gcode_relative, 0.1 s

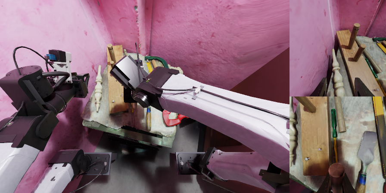R 263 35 121, 40 21 -89, 11 -98 -19, 18. L 301 231 191, 87 -8 -48, -9 -100 1, 44. Camera 54 0 561, 40 -1 -91, 0 -100 1

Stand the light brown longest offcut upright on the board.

T1 G91 G1 X7.6 Y11.5 Z4.8 A0.7 B-5.0 C1.7 S0.0
T2 G91 G1 X0.0 Y0.0 Z0.0 A0.0 B0.0 C0.0 S45.1
